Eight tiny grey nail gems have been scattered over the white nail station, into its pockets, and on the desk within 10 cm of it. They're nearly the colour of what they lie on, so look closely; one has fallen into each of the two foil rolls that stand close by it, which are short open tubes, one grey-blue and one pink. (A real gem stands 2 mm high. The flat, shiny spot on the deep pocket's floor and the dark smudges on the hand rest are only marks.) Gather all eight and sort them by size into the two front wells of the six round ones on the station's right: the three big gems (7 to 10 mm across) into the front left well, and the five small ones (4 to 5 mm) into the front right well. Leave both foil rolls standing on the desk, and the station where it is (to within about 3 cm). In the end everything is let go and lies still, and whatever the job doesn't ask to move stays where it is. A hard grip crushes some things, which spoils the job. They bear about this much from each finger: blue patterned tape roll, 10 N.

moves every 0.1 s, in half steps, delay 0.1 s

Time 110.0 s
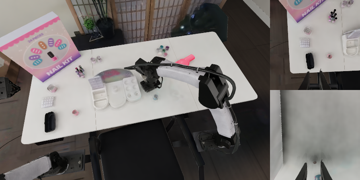C565 R525677333500600500589500546021 L392604299493589544599501514016

R511520489496496496500
R509516491496496496500
R509514491
R509514491
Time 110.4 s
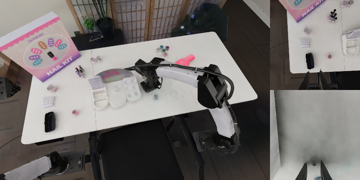C565 R525679332501600499589500546021 L392604299493589544599501514016

R509512491
R505508492
R507508495
R507508495
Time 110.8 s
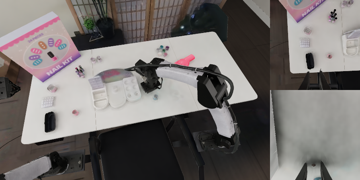C565 R525679332502600499588499547021 L392604299493589544599501514016

R507508495
R507508495
R507508495
R505508494
R505508494
R507508495
R507508495
R505508494
R503506494500500498500
R505506494500500498495
R504506496500502500495
R504506496498502498495
R504506496498502498495
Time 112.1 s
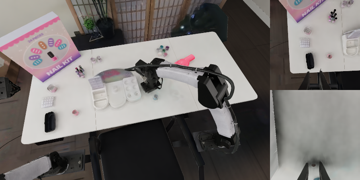C565 R525679332501600499588500548016 L392604299493589544599501514016

R504506496498500498495
R504506496498500498495
R504506496498500498495
R504506496498502498495
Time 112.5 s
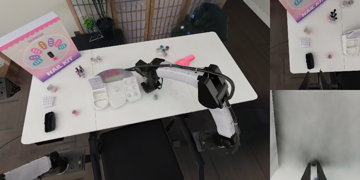C565 R526679332501600499588500548006 L392604299493589544599501514016

R504506496498502498495
R502506496498500498495
R502506496498500498495
R500490502500500500508
R495474506
